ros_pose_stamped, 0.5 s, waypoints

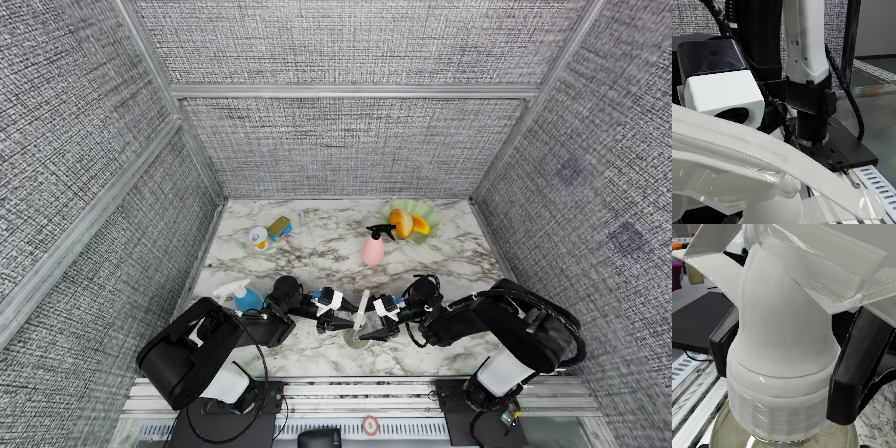R 148 1 131, -25 96 -8, 97 25 2, 61. L 147 12 185, -24 -97 1, -97 24 -2, 30. Camera -55 65 796, 64 0 -77, -1 -100 0
right_pose: {position: {x: 0.1477, y: 0.0007, z: 0.1313}, orientation: {x: -0.445, y: -0.585, z: -0.419, w: 0.533}}
right_gripper: {position: 0.0609}
left_pose: {position: {x: 0.1470, y: 0.0119, z: 0.1849}, orientation: {x: 0.427, y: -0.558, z: 0.445, w: 0.554}}
left_gripper: {position: 0.0302}

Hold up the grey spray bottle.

right_pose: {position: {x: 0.1460, y: -0.0003, z: 0.1274}, orientation: {x: -0.450, y: -0.587, z: -0.406, w: 0.537}}
right_gripper: {position: 0.0198}
left_pose: {position: {x: 0.1443, y: 0.0122, z: 0.1811}, orientation: {x: 0.428, y: -0.562, z: 0.432, w: 0.560}}
left_gripper: {position: 0.0000}
